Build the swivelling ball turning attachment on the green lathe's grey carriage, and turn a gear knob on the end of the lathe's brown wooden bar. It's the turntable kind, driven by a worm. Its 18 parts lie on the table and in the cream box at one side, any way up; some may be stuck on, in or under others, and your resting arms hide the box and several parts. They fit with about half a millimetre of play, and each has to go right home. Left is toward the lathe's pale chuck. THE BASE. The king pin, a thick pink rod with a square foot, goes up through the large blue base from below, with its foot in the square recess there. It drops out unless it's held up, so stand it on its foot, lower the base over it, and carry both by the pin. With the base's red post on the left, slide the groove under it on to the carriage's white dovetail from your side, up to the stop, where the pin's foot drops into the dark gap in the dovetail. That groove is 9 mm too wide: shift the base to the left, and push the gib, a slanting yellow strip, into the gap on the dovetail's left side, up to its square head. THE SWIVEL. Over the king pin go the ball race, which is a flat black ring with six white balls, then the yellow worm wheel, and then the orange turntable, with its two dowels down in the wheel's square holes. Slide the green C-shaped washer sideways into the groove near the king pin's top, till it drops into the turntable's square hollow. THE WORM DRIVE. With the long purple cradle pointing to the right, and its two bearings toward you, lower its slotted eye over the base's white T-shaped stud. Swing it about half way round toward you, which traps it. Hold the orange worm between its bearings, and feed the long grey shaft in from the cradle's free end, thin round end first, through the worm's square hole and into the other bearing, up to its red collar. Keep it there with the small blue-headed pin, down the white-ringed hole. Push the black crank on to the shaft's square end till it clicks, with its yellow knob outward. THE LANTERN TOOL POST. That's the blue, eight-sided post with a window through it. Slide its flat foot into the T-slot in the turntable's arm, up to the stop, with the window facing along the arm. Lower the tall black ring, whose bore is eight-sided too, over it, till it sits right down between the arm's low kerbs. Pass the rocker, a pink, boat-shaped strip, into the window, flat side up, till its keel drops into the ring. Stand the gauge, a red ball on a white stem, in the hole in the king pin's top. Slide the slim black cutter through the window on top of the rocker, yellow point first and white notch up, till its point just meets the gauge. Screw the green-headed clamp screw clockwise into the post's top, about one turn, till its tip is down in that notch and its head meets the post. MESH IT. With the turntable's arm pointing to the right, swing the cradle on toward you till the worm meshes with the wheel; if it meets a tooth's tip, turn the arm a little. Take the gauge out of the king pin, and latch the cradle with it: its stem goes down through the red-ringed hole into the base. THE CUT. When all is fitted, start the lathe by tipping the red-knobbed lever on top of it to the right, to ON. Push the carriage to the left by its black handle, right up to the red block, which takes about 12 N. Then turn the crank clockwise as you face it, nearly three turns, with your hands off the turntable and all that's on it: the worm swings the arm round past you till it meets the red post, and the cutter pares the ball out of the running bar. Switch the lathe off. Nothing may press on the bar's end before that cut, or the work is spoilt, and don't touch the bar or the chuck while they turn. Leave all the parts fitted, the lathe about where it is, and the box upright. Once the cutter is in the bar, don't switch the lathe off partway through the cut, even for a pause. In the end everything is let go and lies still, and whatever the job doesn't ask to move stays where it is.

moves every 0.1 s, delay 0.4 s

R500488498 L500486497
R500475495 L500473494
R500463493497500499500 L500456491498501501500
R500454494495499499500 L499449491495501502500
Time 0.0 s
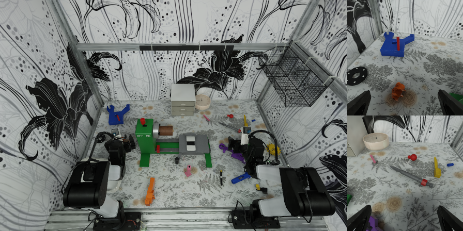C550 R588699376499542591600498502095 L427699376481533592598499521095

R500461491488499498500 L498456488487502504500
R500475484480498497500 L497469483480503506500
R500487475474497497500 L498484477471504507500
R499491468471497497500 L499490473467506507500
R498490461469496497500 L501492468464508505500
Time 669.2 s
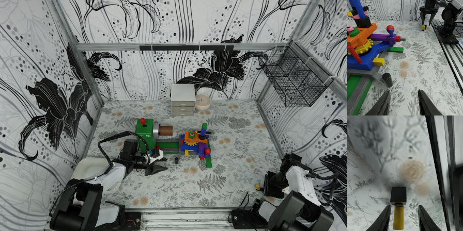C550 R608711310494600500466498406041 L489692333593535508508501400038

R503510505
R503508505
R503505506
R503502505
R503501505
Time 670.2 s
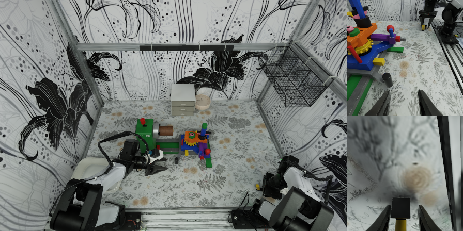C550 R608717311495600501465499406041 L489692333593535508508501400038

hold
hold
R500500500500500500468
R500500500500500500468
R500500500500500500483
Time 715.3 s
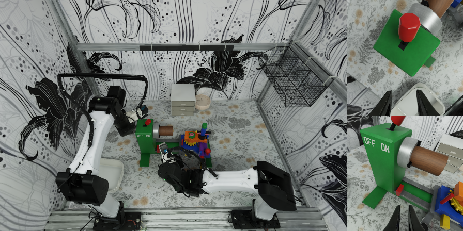C550 R491681343465542584589486544026 L447659357518595527554513417034

R510518484485483499500 L511491487520507478500
R503507484491488501500 L513486496516506487500
R499501486495491501500 L513484501511506493500
R500499489497494501500 L512487499507504494500
R502498490498495500500 L510489497504502495500
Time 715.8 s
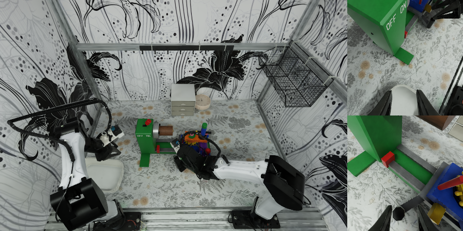C550 R505698348457569559577493564038 L436669339556578528551495414034

R503498492499496500500 L509490496503501495500
R502498494 L508492496501500496500
R501500496 L506495496
R501502498 L504498497
R501502499 L502500498
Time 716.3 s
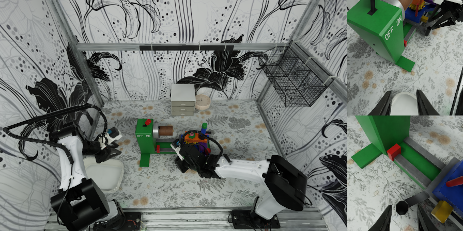C550 R505699346453571552572497569038 L438668340562571534546502411034

hold
hold
hold
hold
hold
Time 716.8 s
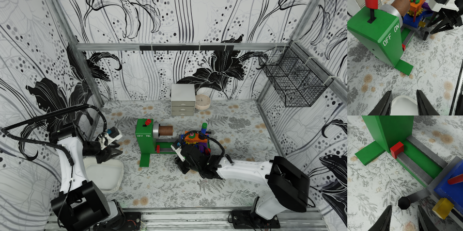C550 R505699345452572550571498571038 L439666339564569534546502411034

hold
hold
hold
hold
hold
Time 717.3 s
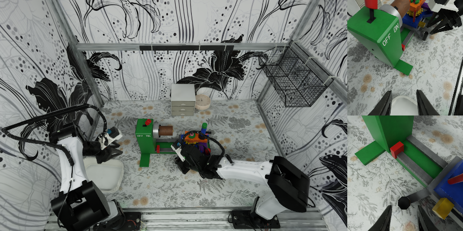C550 R505699345452572550571498571038 L440666339564569534546501411034

hold
hold
hold
hold
hold
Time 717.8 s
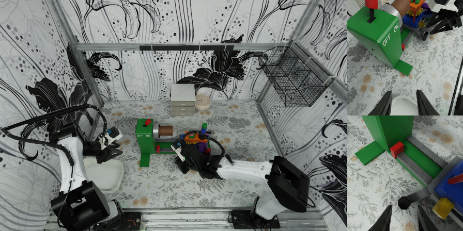C550 R505699345452572550571498571038 L440666339564569534546501411034

hold
hold
hold
hold
hold
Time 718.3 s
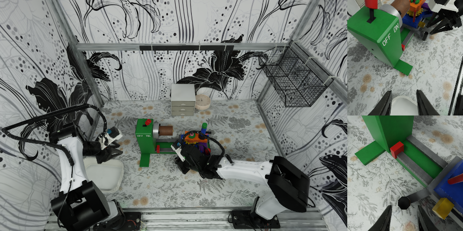C550 R505699345452572550571498571038 L440666339564569534546501411034

hold
hold
hold
hold
hold
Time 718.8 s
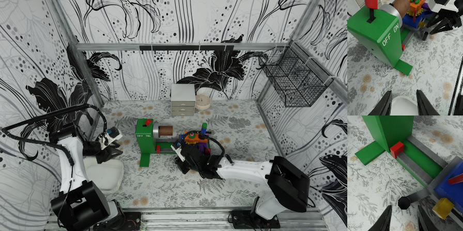C550 R505699345452572550571498571038 L440666339564569534546501411034

hold
hold
hold
hold
hold
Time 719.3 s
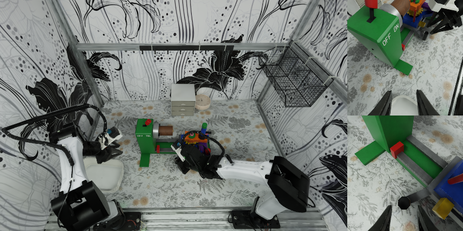C550 R505699345452572550571498571038 L440666339564569534546501411034

hold
hold
hold
hold
hold
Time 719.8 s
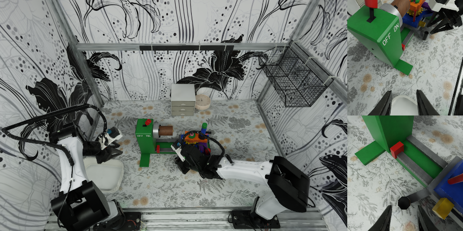C550 R505699345452572550571498571038 L440666339564569534546501411034

hold
hold
hold
hold
hold
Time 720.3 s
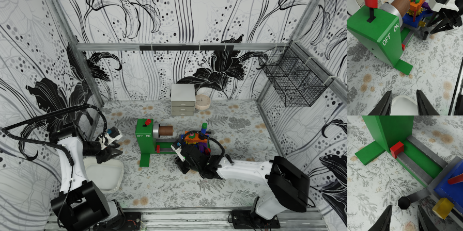C550 R505699345452572550571498571038 L440666339564569534546501411034

R498507503
R496512505
R496518505
R497524505
R500524504498501498500
R502523503498501497500
R503523503498501497500
R503525503498501497500
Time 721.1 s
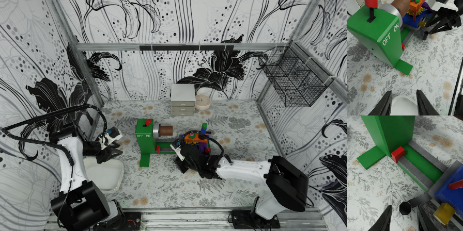C550 R503699346450569552571498571038 L440666339564569534546501411034

R504527503498501496500
R504527503498501496500
R505523502498501496500
R506520501498501496500
R507518500497500496500
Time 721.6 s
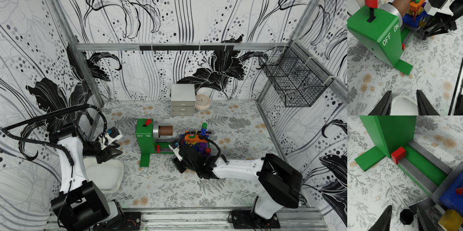C550 R501702347449569552571499571038 L440666339564569534546501411034

R507518500497500496500
R507519500497500496500
R507519500498501496500
R506517499498500496500
R505511499499500497500
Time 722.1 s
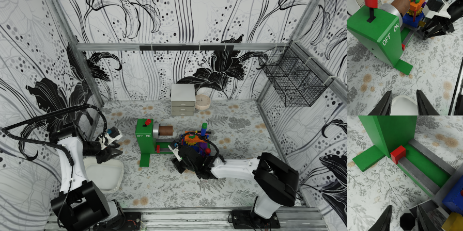C550 R501704348449568552571499571038 L440666339564569534546501411034

R502503500
hold
hold
hold
hold
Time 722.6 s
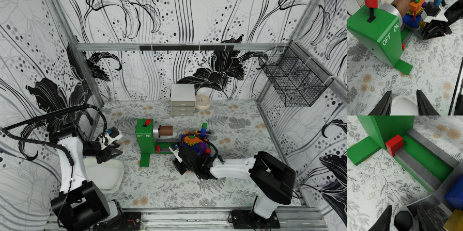C550 R503708348452571551571498571038 L440666339564569534546501411034

hold
hold
hold
hold
hold
